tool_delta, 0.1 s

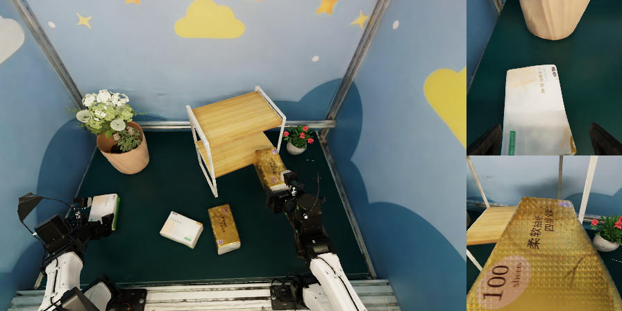R 170 673 408, -30 22 93, 95 -1 31, 75. L -466 806 340, -2 57 82, 100 -1 3, 92. Camera 893, 2 79 62, 100 -3 0

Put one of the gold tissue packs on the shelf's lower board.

R525499556500505500480 L500500500500500500500
